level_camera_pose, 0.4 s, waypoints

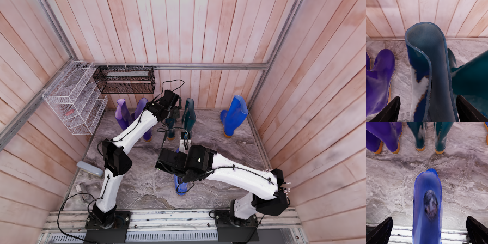R 2 595 289, -9 81 58, 100 8 5, 93. L -73 651 618, 6 72 69, 100 -5 -4, 73. Camera 900, 0 77 64, 100 0 0
R500649322491581558600508505093 L482663405506572569600495496073

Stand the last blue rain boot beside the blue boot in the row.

R500656324495582557600504503094 L477646395508570571600496492074
